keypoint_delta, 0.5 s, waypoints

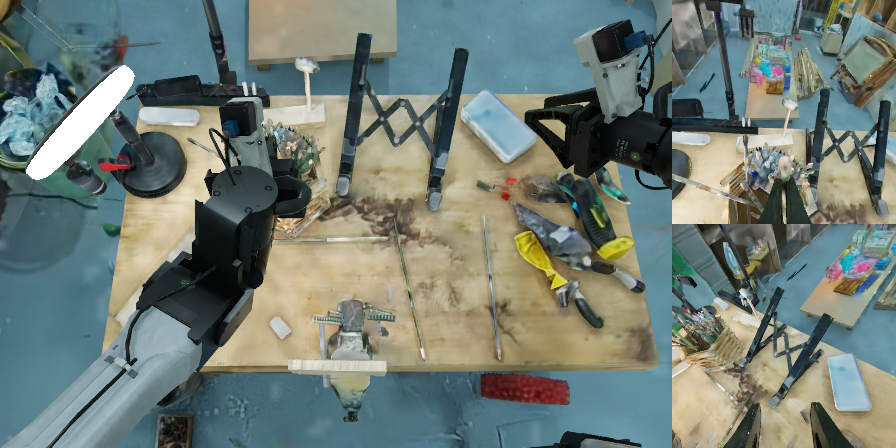R 243 561 361, -60 50 62, 78 19 60, 36. L -79 590 332, 10 34 93, 99 -14 -6, 5. Camera 816, 0 93 37, 100 0 0

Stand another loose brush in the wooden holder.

R500501500503500503497498497 L502524504495506499504504499
